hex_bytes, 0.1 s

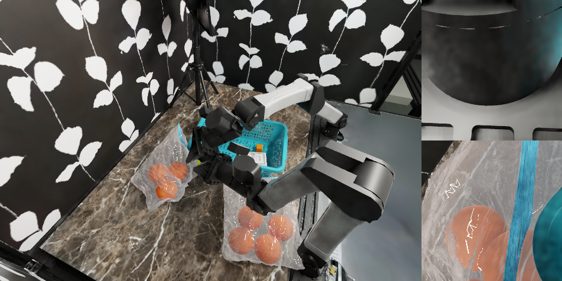R -60 563 467, -78 62 10, 60 69 41, 38. L -46 571 437, -72 12 68, 55 69 47, 6. Camera 677, 0 70 71, 100 0 0

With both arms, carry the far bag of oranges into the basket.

804806801800800800FFF800800800800800800FFF
